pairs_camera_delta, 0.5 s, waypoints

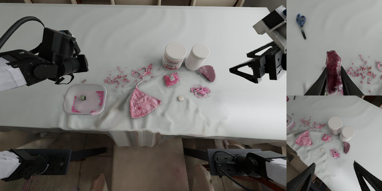R 304 -101 353, -37 -16 91, 80 -55 23, 88. L -275 -146 519, -9 -34 94, 99 -11 5, 29. Camera 554, -1 -37 -93

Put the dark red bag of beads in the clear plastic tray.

R: position x=+0 y=+0 z=+0 rotation rx=+0.0 ry=-0.1 rz=-0.1 grip=+1 | L: position x=+12 y=+116 z=-45 rotation rx=-10.7 ry=+6.0 rz=+13.1 grip=-29
